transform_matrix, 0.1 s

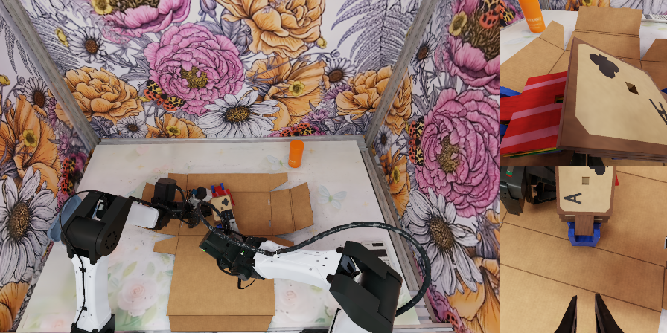R 242 -20 90, 59 15 -80, 25 -97 1, 18. L 397 47 33, 20 -90 -38, -98 -22 1, 0. Camera -119 -69 897, 63 -1 -77, -2 -100 0
right matrix: 0.770 0.254 0.586 0.242 0.208 -0.967 0.146 -0.020 0.603 0.009 -0.797 0.090; gripper: 0.018
left matrix: 0.087 -0.976 0.199 0.397 -0.367 -0.217 -0.905 0.047 0.926 0.005 -0.377 0.033; gripper: 0.000

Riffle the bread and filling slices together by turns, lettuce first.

right gripper: 0.016
left matrix: 0.002 -0.975 0.224 0.399 -0.214 -0.219 -0.952 0.048 0.977 -0.046 -0.209 0.066; gripper: 0.017
